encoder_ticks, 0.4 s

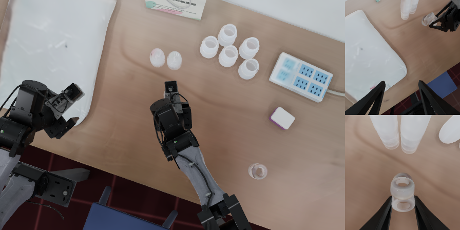R joints 47 113 72 -17 13 19, 345 10 32, 50 21 -84, 41 -91 1, 44. L joints -1 59 56 -62 15 28, 230 266 168, 39 -26 -89, -53 -85 1, 69. Camera 208 -39 1412, 8 3 -100, 33 -94 0
2581,3337,2866,1851,2198,2261,44,2032,2719,2684,1340,2220,2365,69

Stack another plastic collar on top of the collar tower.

2553,3197,2875,1648,2169,2272,33,1996,2744,2690,1352,2206,2358,70
